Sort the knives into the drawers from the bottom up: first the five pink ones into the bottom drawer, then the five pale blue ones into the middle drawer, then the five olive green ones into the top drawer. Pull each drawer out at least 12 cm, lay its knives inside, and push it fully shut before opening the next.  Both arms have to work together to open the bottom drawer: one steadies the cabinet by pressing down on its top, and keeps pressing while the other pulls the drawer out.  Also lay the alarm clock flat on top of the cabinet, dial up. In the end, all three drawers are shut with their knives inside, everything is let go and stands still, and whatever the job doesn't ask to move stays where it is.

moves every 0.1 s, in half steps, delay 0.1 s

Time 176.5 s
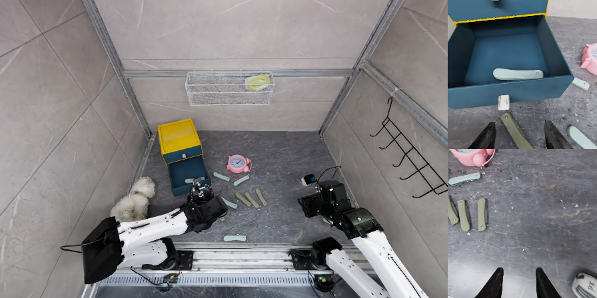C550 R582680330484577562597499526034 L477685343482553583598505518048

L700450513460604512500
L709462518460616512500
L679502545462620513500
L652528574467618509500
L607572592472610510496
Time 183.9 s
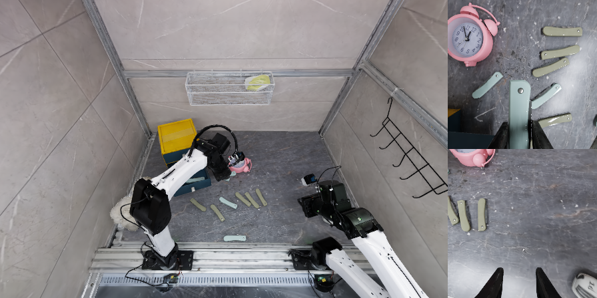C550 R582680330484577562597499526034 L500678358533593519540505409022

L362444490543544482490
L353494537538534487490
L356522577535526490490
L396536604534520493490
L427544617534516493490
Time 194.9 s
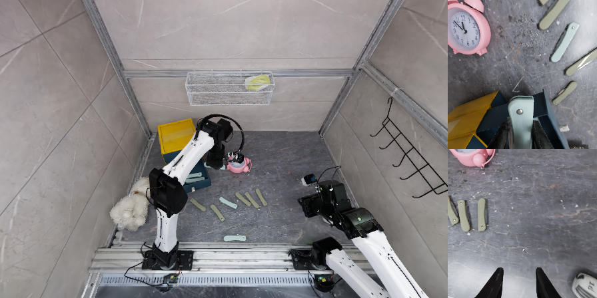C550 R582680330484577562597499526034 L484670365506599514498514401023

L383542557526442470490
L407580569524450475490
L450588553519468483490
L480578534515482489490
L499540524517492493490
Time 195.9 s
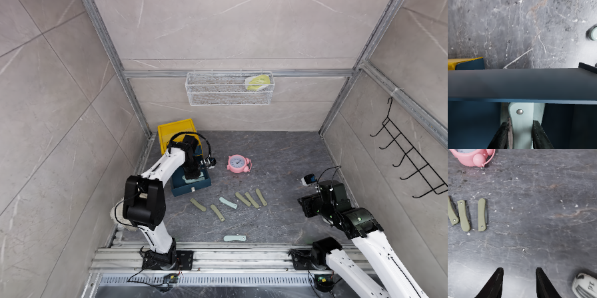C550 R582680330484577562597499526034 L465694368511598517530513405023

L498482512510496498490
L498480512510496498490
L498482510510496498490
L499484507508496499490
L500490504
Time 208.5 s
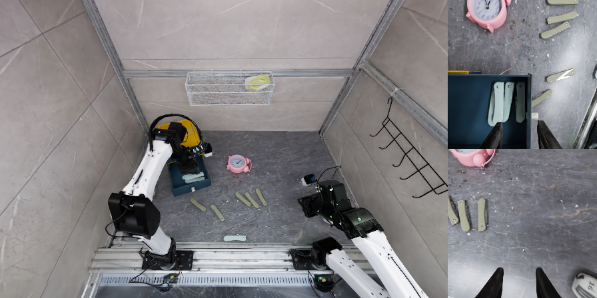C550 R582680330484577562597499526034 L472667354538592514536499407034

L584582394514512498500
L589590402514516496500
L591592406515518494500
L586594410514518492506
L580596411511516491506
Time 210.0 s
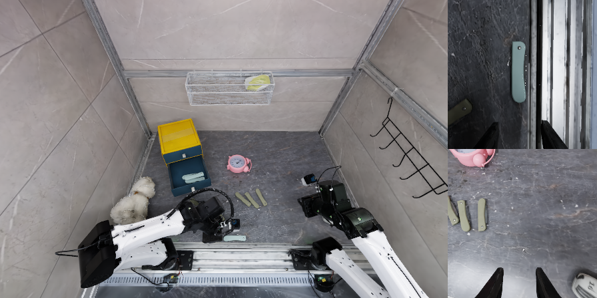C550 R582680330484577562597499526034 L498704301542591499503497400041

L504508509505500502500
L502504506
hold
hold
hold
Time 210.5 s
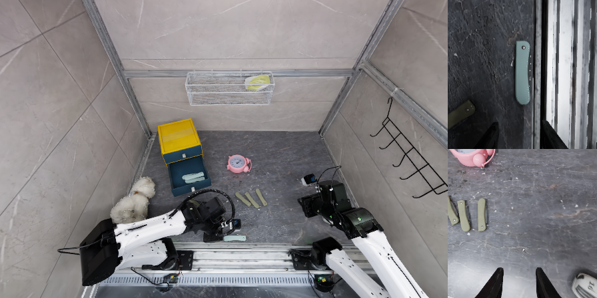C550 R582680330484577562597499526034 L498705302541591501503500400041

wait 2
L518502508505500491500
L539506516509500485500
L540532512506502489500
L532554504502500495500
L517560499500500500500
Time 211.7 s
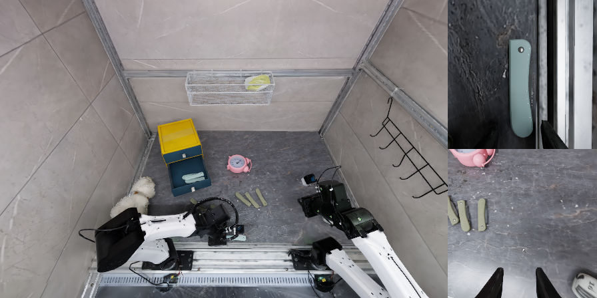C550 R582680330484577562597499526034 L502718302541591500501500400041

hold
L500504500
L498504501
L497504499
L497504499
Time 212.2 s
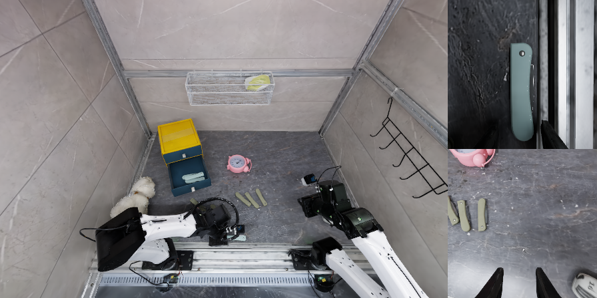C550 R582680330484577562597499526034 L503718302542591501501501400041

L497504499
hold
hold
hold
hold
L500500500500500500469
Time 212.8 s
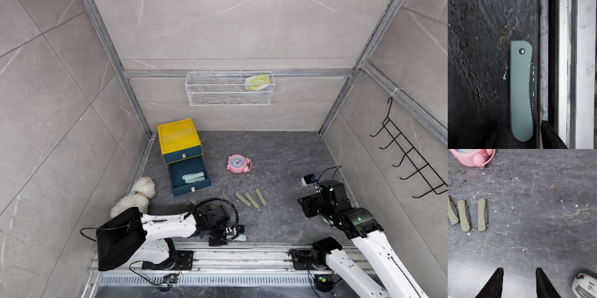C550 R582680330484577562597499526034 L502719302542591501502500400041

L500500500500502500469
L500500500500502500483
L500500500500500500490
L500500500500502500490
L500500500500502500490
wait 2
L480486489495502509490
L461472479491502519490
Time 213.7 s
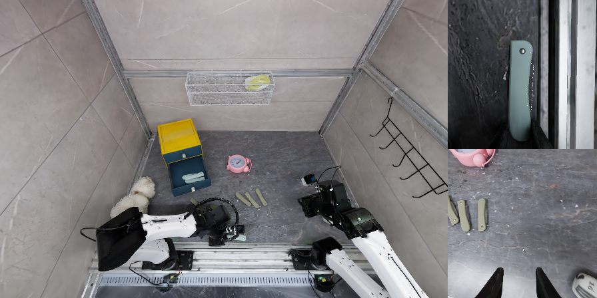C550 R582680330484577562597499526034 L502718302542591501501500400022

L459438480493504520490
L466408486498508516490
L469384513508504508490
L458378530511502506490
L438384554515492509490
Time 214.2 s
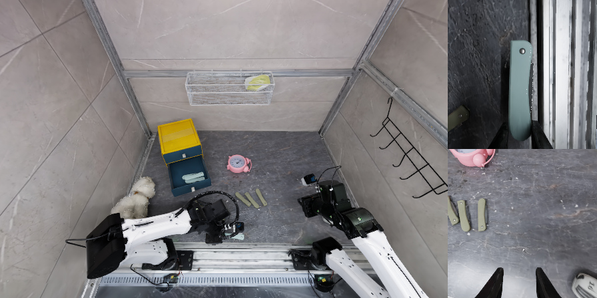C550 R582680330484577562597499526034 L498702303537593501499501400022

L425388574515484511490
L417392586519478514490
L416392591519476514490
L413396594519474516490
L409402600520470518490
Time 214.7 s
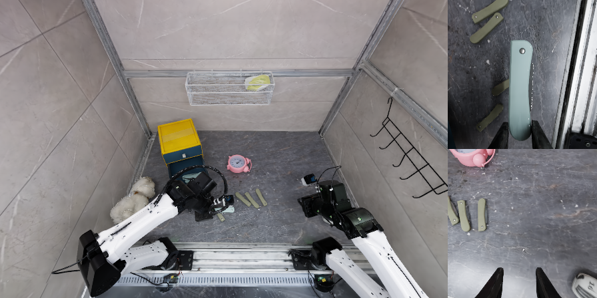C550 R582680330484577562597499526034 L487682321533593517516513402022

L398414616520464522490
L388422626521458524490
L383450641520452527490
L384474648520450528490
L402516634516458528490
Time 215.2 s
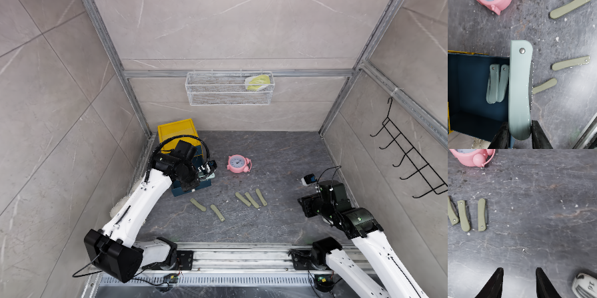C550 R582680330484577562597499526034 L467668348513593536543527414022

L418540627513464525490
L443548612513474521490
L458552604512480514490
L474556567511486511490
L481562534507490506490
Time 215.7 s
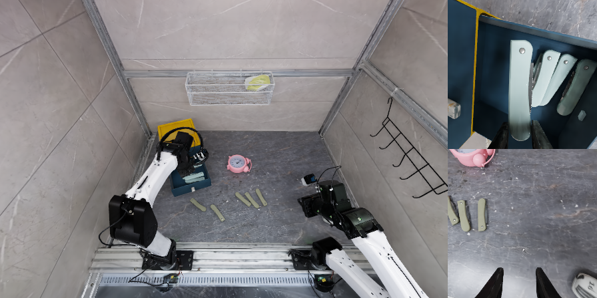C550 R582680330484577562597499526034 L455680368493593537554534423022

L485552506502494504490
L487538501501494502490
L490514506503494501490
L490502508505496502490
L490496508505496502490
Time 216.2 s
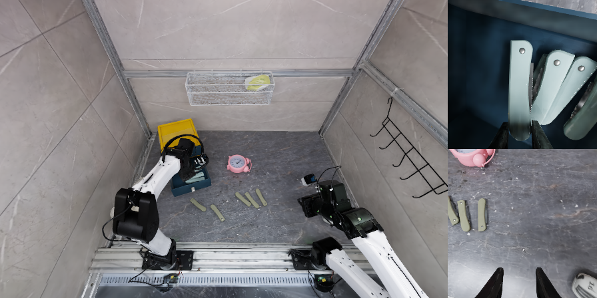C550 R582680330484577562597499526034 L453690368491593535554534423022

L492496506504496500490
L491498504
L491498504
L493496503
L496496502
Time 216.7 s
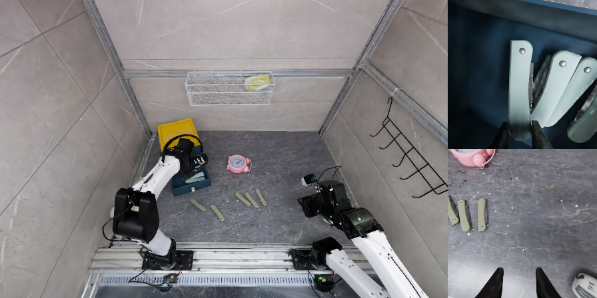C550 R582680330484577562597499526034 L453690369490593536554535424022

L498496501
hold
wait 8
L500496500500500500514
L500496500500500500513
L499474487494498500509
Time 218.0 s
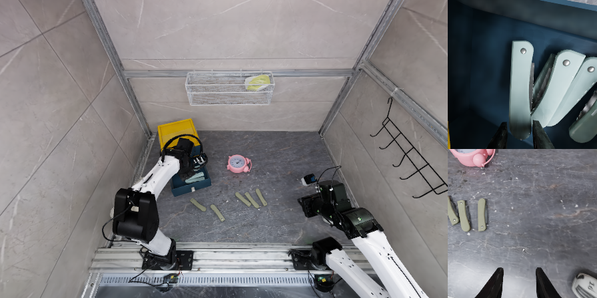C550 R582680330484577562597499526034 L452690369490593536555535424033

L499452477489496500500
L503424464496478484500
L510410455503460471500
L484404435521430457500
L459398428537406448500
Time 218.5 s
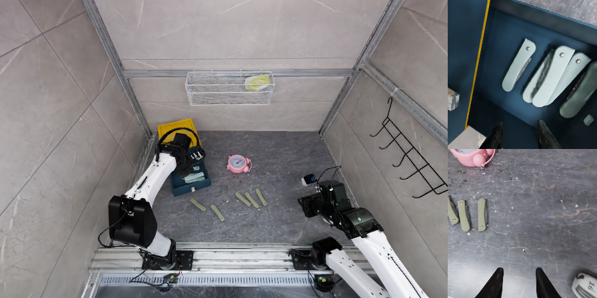C550 R582680330484577562597499526034 L452679366492592538566533433033

L453426433541406453500
L461462443537416459500
L472492458533426469500
L467498473534426477500
L478502463552422479500
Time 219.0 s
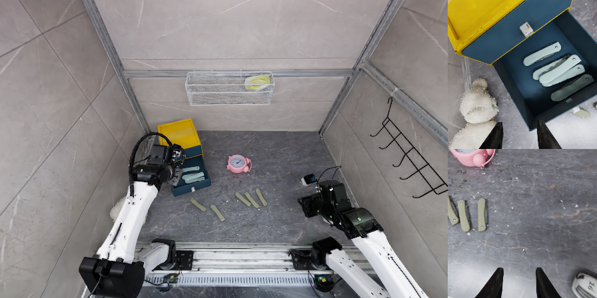C550 R582680330484577562597499526034 L442666351486581558597523491033

L495506450571418479500
L527524450584430472500
L543528463590438467500
L551548488580452469500
L555564501569462474500
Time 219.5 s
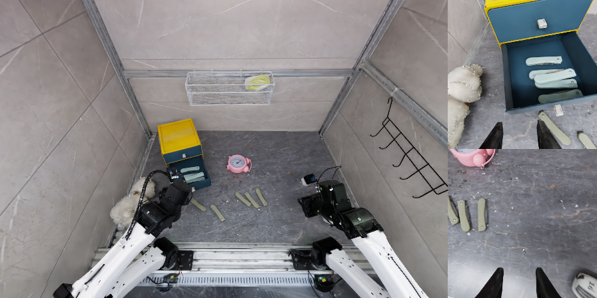C550 R582680330484577562597499526034 L453675339479554581597504522033

L525568513547472487500
L509564522529482501500
L488538522519484503500
L481522517510488504500
L483502511509490505500
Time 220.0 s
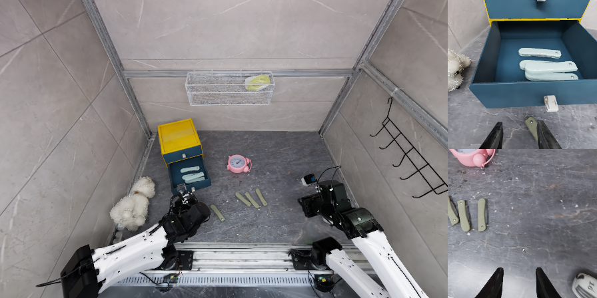C550 R582680330484577562597499526034 L456690340472543585595499532033

L490498508505496507500
L495496504504498509500
L494498502502498510500
L494500500500498511500
L494500500500500511500
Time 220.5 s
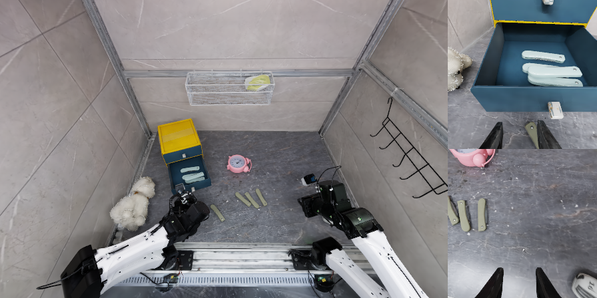C550 R582680330484577562597499526034 L455690341470541586594496535033

L494500500499500509500
L496500500499500507500
hold
hold
hold
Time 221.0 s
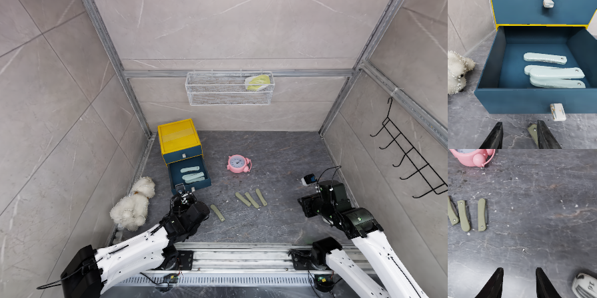C550 R582680330484577562597499526034 L454690341468540586594499535033

hold
L513494516502508499500
L527488534503516497500
L523484560506518493500
L517484577507520491500
L501488591508516492500
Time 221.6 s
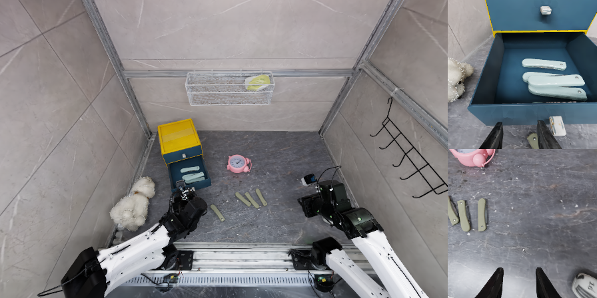C550 R582680330484577562597499526034 L453689346468539586594500535033

L496486599508516492500
L493488603508514494500
L492482605508516494500
L497472607512514493500
L497456614518512491500
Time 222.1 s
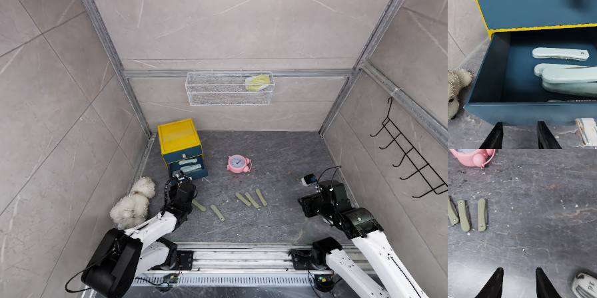C550 R582680330484577562597499526034 L443696363464545582593507537033

L499456607518512491500
L499460596518510491500
L501462582516510491500
L503464570516508491500
L508464555514508492500
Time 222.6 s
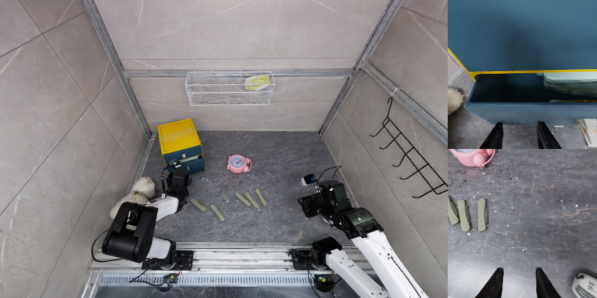C550 R582680330484577562597499526034 L438696376464546581592506538033

L510464546514508492500
L513466536515508494500
L515468531515508494500
L515470526515508494500
L515470526514508492500
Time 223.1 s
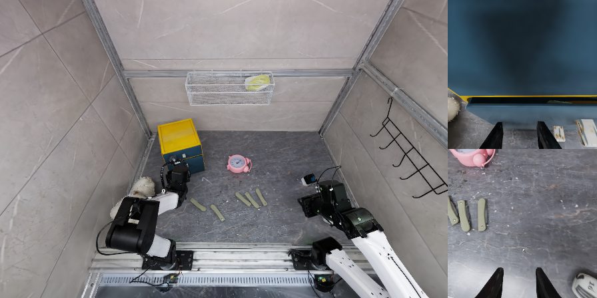C550 R582680330484577562597499526034 L437695379464545582592506538033

L515470526514506492500
L514472524512506493500
L514474522512506493500
L509480516508504494500
L506488508507502497500
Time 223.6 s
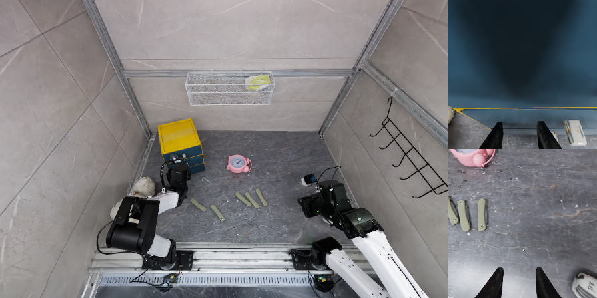C550 R582680330484577562597499526034 L439693381467543584593503536033

L503488507506500498500
L500488506
L500490506
L500490506
L500492504
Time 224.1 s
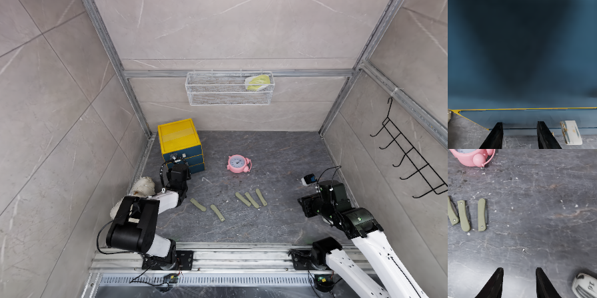C550 R582680330484577562597499526033 L439693382468543585594502535033

L499494503
L498496501
L498496501
hold
hold
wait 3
